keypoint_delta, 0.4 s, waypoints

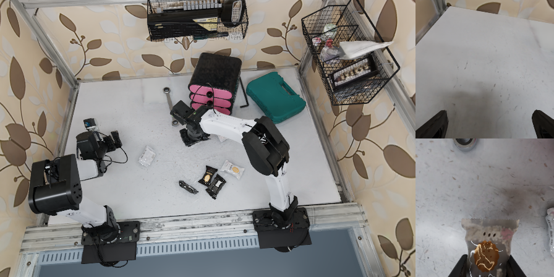R -69 890 515, -12 95 29, 90 -2 43, 33. L -436 899 534, -13 52 85, 97 -11 21, 90. Camera 969, -1 87 50, 100 1 0

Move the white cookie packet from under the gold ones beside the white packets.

R509494498500497507493499501 L500500500
